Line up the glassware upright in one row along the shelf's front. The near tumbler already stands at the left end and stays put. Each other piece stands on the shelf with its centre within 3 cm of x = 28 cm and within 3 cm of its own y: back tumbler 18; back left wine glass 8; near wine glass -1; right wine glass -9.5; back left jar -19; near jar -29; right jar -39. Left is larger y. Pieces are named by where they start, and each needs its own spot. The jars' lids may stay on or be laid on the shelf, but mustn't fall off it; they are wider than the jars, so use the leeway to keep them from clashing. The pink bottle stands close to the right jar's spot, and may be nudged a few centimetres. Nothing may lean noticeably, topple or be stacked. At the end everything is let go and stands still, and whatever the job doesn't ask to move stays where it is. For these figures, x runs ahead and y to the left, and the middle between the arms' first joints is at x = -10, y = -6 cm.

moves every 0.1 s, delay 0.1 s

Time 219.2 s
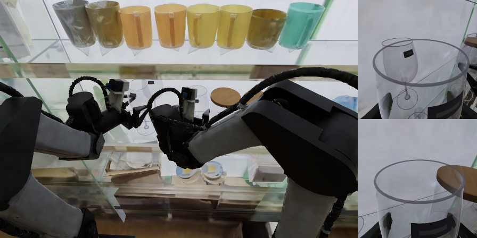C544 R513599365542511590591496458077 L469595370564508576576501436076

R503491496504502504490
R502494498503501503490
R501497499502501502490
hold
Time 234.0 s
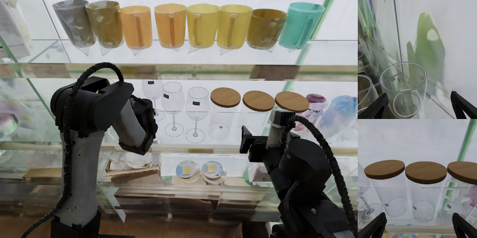C544 R555596339503512599600501497092 L438613387426501567567499574088

L481504501498483501500
L483504501498486501500
L486503500497489501500
L489502499498492500500
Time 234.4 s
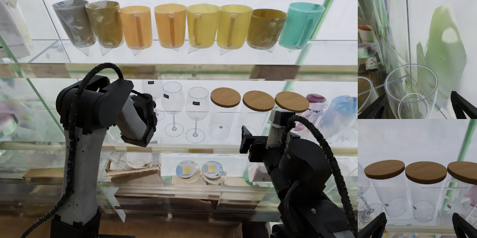C544 R555596339503512599600501497092 L432613389416501555555499584088

L491502500498494500500
L491503501498495500500
L493504501498496501500
L493504502498497501500
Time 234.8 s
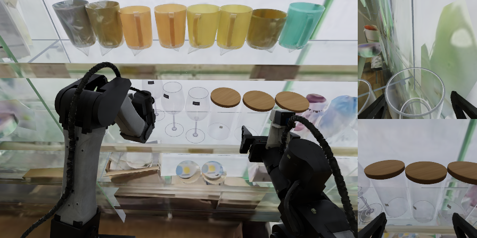C544 R555596339503512599600501497092 L429613390413502550550499587088

L494503502498497501500
L496501501
L498500500
L499501499
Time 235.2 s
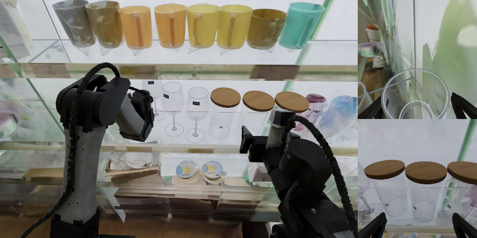C544 R555596339503512599600501497092 L428614390412502548548499588087

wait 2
L498501501
L496501503
L496500503
L497500502
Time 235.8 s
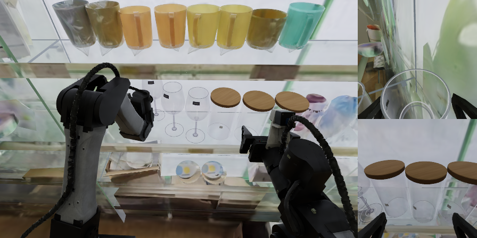C544 R555596339503512599600501497092 L427614391412502547547500588087

L499500502499501501479
L500500502499501500479
L500499502499501500489
L501499502500501500493
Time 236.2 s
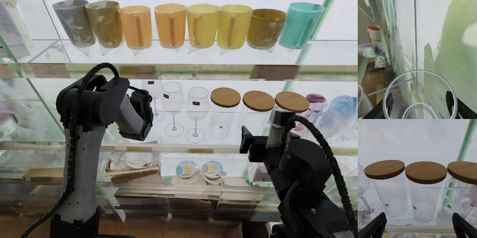C544 R555596339503512599600501497092 L426614391411502546546500589074

L501499501500501500493
L501499501500501500493
L501496501
L501494501
L501490500501501500490
L502486500
L509486497502506500490
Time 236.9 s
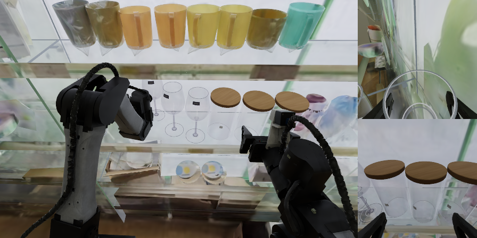C544 R555596339503512599600501497092 L426614391411502546546501589074

L516486495502511500490
L524486491502518500490
L532486489503523499490
L537485487504526499490
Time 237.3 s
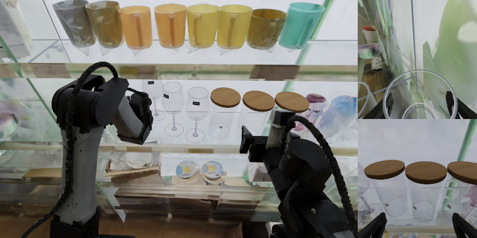C544 R555596339503512599600501497092 L429614388416503554554503584074

L538485486505527499490
L536485484505523499490
L534485482506520499490
L526485488505514499490
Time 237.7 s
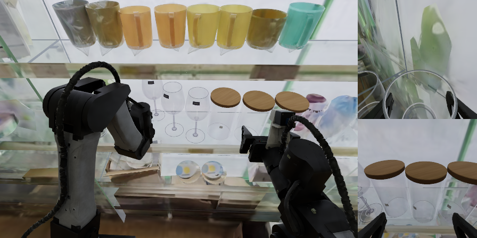C544 R555596339503512599600501497092 L439614382431504572572503569074

L519485486505508498490
L513485485505503498490
L511485482505501498490
L508485484506500498490
